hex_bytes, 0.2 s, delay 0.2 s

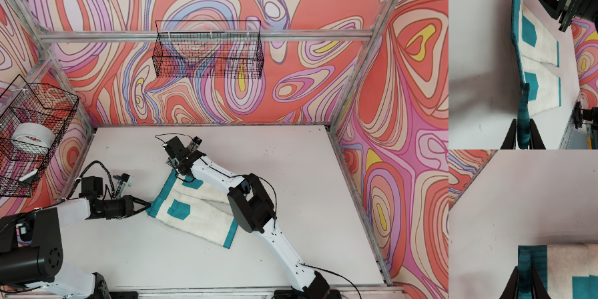R -182 823 614, -28 73 62, 79 55 -29, 11. L -277 815 414, 77 53 35, 61 -77 -20, 12. Camera 887, 0 77 63, 100 0 0

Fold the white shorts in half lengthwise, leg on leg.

8017F9800800800800FFF8008008007F97FE806FFF
